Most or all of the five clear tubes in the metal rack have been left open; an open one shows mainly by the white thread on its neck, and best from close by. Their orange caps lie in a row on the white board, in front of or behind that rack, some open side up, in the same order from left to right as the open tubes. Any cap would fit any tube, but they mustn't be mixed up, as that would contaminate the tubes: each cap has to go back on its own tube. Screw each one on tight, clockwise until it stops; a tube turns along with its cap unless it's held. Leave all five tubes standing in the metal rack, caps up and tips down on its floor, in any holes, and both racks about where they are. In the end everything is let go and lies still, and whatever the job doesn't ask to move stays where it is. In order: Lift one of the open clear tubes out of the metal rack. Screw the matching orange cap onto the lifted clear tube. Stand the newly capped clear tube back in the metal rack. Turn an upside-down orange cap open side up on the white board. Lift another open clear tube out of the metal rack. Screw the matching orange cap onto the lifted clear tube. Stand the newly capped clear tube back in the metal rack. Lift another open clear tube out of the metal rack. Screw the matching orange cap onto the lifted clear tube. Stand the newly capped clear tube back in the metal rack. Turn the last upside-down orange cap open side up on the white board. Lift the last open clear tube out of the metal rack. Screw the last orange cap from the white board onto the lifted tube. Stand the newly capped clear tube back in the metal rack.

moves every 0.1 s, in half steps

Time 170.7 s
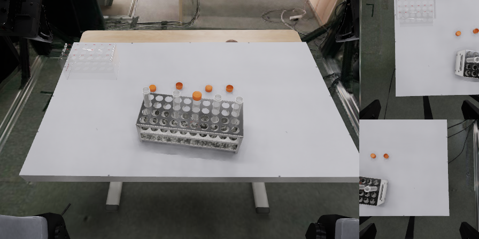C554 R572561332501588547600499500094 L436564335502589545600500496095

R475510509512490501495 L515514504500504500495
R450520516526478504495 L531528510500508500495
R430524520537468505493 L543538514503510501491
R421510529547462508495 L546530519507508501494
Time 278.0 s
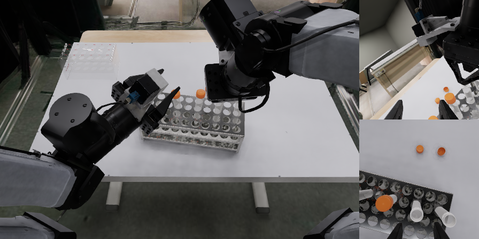C554 R523602340496588548600500510036 L496588335569492572566547442043

R488522523503498501500
R487534525
R489538525505498502500
R493546514
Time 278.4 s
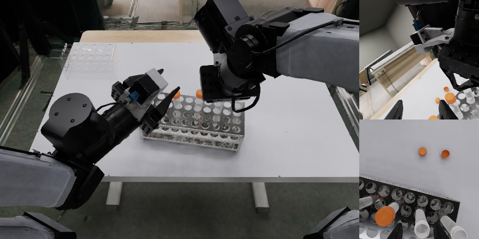C554 R521606343495587548600500510036 L496588335569492572566547442043

R500556504
R502556499
R502550499500500500500
R501532502
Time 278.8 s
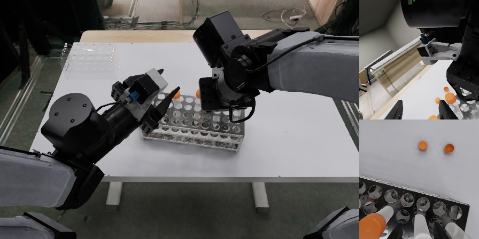C554 R521613343496588548600500510036 L496588335569492572566547442043

R501520502
R503514501
R504514498
R505514496499498498493
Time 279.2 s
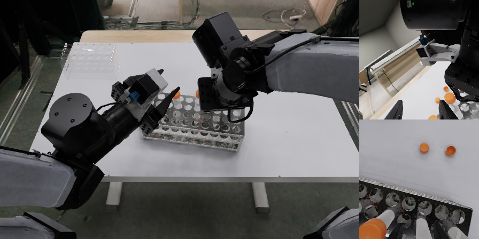C554 R521613344495587549600500510035 L496588335569492572566547442043

R506516493499498498493
R506512495499498498486
R504506498499500498486
R501498502500500500486
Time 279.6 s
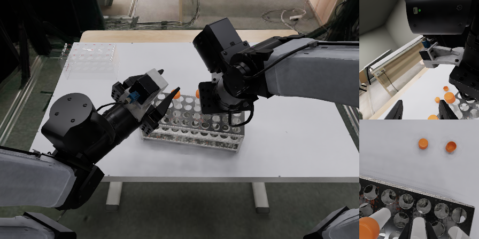C554 R521615343496588548600499510017 L496588336569492572566547442043

R501498502500500500489
R501498502500500500490
R501498502500500500491
R501498502500500500494
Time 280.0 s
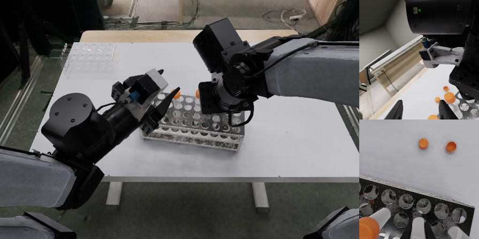C554 R521615343496588548599499510015 L496588336569492572566547442043

hold
R501482497 L503498503
R502466495497500499490 L504498505
R502448495 L507498506
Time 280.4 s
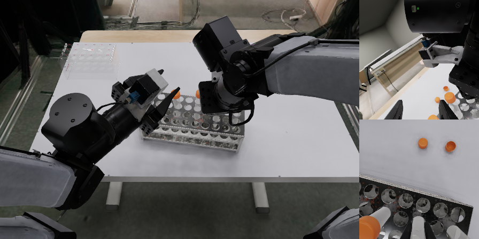C554 R521614343496588547599499510015 L496588336569492572566547442043

R502434495 L508498508
R503432492 L509496509
R508432488 L509492511
R508424488 L510486513
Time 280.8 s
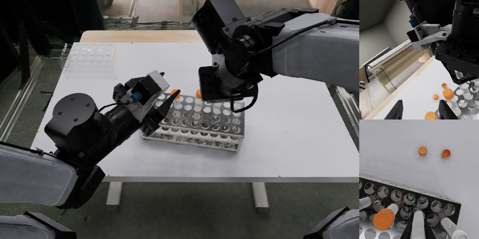C554 R521605344496588547599499510015 L496590336569495572566546441043

R506416489497498499490 L512482512505500498500
R500408500503494503490 L512478512507500497500
R495406509507490506490 L512480512507500497500
R497432503504490505490 L511480510507500497500
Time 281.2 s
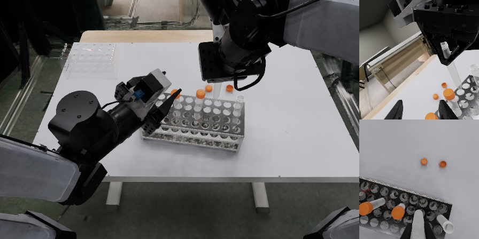C554 R520592346494586550599500513015 L497591337569496572566546440043

R501448526509480505490 L513476510507500497500
R503458547514468507490 L513472510509500496500
R501468541511472506490 L512474508509500496500
R481460535518464512490 L511478510507500497500
